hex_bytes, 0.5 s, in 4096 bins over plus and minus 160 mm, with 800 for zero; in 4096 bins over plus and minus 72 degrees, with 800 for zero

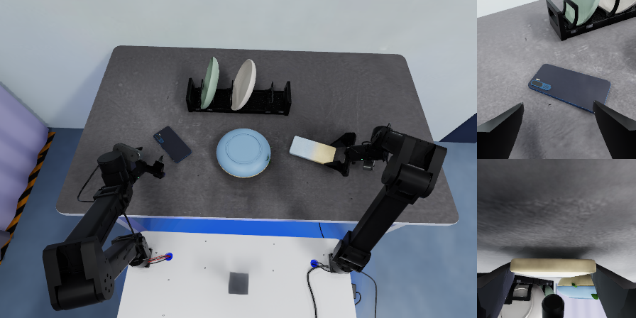R 343 862 463, -68 68 27, -37 0 -93, 80. L -286 788 424, 25 50 83, 93 11 -35, 75. Camera 882, 1 89 46, 100 -1 0

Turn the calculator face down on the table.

81081381C7F880180000280080080080080080032A
